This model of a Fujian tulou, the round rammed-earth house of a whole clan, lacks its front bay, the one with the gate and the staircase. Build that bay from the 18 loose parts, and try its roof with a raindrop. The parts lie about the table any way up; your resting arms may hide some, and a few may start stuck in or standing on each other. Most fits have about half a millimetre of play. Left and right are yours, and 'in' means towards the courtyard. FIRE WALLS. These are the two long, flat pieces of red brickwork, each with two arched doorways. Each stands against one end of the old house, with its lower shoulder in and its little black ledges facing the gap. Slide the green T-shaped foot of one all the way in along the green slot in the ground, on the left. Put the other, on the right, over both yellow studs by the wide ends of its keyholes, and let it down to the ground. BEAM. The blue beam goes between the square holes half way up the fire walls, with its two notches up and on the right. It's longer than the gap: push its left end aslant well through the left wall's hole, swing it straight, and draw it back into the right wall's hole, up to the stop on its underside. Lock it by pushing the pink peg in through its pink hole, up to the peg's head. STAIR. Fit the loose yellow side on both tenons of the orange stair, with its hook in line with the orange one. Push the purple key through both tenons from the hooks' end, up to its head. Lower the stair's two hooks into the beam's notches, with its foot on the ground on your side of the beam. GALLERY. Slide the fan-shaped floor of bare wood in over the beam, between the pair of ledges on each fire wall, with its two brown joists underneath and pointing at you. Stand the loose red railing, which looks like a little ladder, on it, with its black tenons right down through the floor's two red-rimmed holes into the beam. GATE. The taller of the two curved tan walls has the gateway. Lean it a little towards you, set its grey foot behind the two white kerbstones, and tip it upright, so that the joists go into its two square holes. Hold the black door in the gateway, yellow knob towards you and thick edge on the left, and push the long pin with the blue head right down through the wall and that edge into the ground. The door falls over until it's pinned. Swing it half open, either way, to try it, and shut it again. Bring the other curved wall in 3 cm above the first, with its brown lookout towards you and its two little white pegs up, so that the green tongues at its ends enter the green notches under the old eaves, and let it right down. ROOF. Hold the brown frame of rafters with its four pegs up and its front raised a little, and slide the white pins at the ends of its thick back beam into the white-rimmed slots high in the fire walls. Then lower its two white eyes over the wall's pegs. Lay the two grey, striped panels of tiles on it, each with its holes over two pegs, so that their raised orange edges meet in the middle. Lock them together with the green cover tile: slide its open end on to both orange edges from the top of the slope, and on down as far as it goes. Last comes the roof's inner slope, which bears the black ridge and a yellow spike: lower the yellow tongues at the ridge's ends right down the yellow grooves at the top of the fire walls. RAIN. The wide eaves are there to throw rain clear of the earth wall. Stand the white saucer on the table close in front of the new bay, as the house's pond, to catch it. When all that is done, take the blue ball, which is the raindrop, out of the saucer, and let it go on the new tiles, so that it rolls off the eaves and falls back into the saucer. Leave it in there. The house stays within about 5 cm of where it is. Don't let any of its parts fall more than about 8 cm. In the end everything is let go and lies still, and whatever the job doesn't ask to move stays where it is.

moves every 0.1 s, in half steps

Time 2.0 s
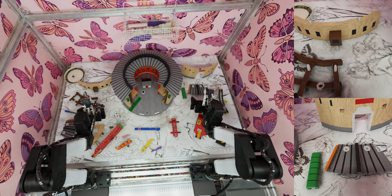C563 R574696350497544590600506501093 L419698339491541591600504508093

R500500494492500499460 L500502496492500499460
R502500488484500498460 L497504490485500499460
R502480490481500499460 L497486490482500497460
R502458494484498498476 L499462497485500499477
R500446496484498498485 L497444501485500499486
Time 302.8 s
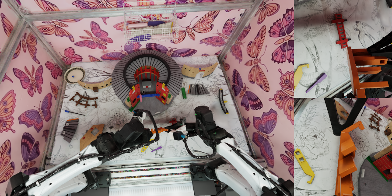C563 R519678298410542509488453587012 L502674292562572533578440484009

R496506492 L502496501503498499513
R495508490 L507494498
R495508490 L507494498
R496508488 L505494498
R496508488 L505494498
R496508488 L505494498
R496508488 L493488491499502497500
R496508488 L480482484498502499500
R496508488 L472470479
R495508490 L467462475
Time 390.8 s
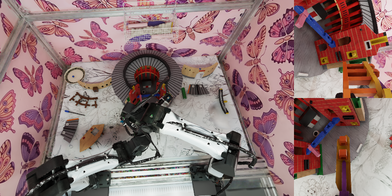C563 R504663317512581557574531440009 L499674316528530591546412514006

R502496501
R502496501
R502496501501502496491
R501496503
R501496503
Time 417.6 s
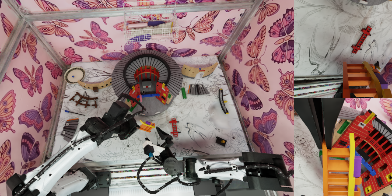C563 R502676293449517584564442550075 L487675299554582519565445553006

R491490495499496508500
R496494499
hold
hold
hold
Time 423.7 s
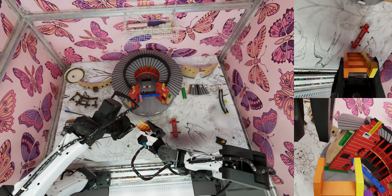C563 R494677303446515583565445552049 L481667297553582519565446553015

hold
hold
R512508509493508506490
R522516517486516514490
R531524531481524523490
R538532540476530525490
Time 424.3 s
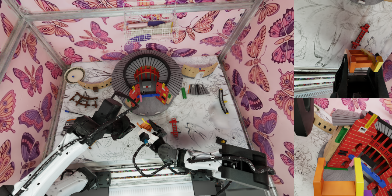C563 R496679306451516586572452550049 L481667297553582519565446553015

R538540553474532529490
R535540560474534531490
R529542571474534531490
R520536578475532531490
R506520558481524527490
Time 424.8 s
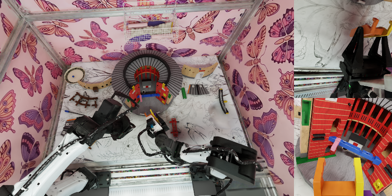C563 R504687319469523592588470538049 L481667297553582519565446553015

R502522556482520525490
R501528560482520525490
R499528559483518522490
R504532568482520521490
R503530565483518522490
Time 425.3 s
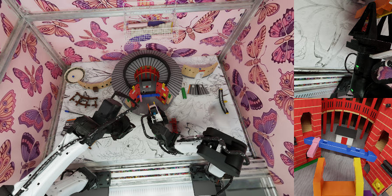C563 R506692332480529594595485526049 L481667297553582519565446553015

R498526557485514518490
R500526551487514517490
R499522542489512513490
R499518542491510512490
R500514534492508510490
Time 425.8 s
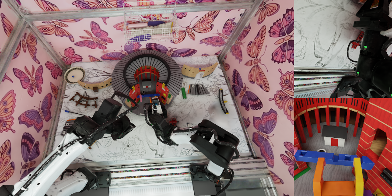C563 R508696342487533593598493516049 L481667297553582519565446553015

R500514530492506510490
R495512524495504509490
R496512522495504507490
R497510520495504507490
R497508520495504507490
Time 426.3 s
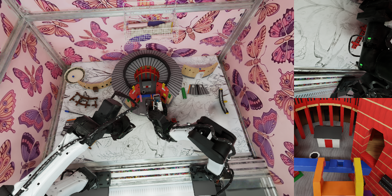C563 R509698346490535593599497512049 L481667297553582519565446553015

R496506522495504507490
R496508518495504507490
R493508512496502505490
R493506506
R494504504
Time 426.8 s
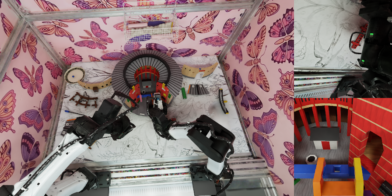C563 R509699348491536593600499510049 L481667297553582519565446553015

R493502506
R493502506
R494502504
R497502503
hold
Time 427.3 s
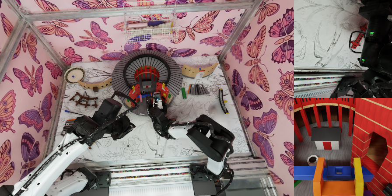C563 R509699348491537593600500510049 L481667297553582519565446553015

hold
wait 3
R499502502
R499502502498500499490
R497506507
R496508511
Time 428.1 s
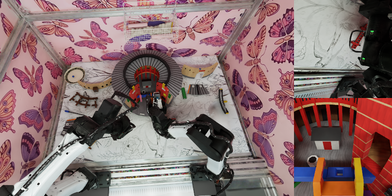C563 R508699349491537592600500510049 L481667297553582519565446553015

R496514511
R496516509
R498510506
R496502505
R497496503
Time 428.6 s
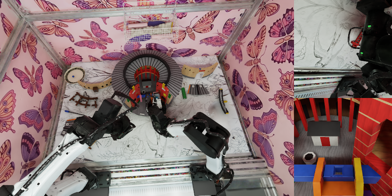C563 R508703350492539592600499510049 L481667297553582519565446553015

R497494503
R497494503
R497496503
R497498501
R497500501
